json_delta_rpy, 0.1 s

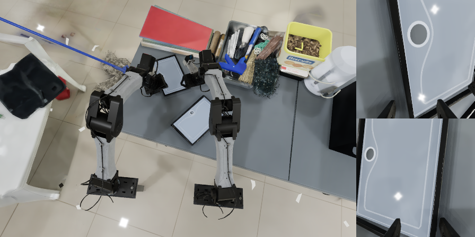R 531 -48 23, 21 53 -83, 52 -77 -36, 47. L 486 68 25, 27 -40 -88, 32 -82 47, 48. Camera 5 -45 902, 35 2 -94, 9 -100 1

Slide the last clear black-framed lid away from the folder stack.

{"right": {"position": {"x": -1.4, "y": 3.5, "z": 0.8}, "rotation": {"roll": 0.5, "pitch": 0.0, "yaw": 0.3}, "grip": 0.49}, "left": {"position": {"x": 1.5, "y": -2.7, "z": 2.5}, "rotation": {"roll": -0.4, "pitch": -0.5, "yaw": -0.3}, "grip": 0.50}}
